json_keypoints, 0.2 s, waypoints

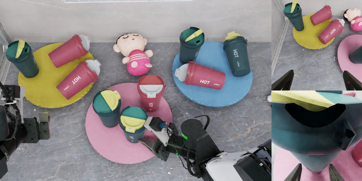R 298 -12 81, 41 84 -36, 90 -44 0, 48. L 295 299 225, 77 -1 -64, 0 -100 0, 93. Camera -4 -6 866, 51 3 -86, 1 -100 -2
{"right": {"points": [248.7, -113.1, 123.7, 267.4, 2.5, 80.6, 328.4, -27.4, 80.5]}, "left": {"points": [202.9, 299.6, 301.5, 295.0, 242.2, 225.1, 295.4, 355.6, 224.6]}}

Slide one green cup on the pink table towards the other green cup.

{"right": {"points": [254.8, -106.7, 128.2, 273.2, 9.4, 86.6, 334.7, -20.6, 86.2]}, "left": {"points": [203.1, 299.6, 301.7, 295.0, 242.2, 225.1, 295.5, 355.6, 224.6]}}
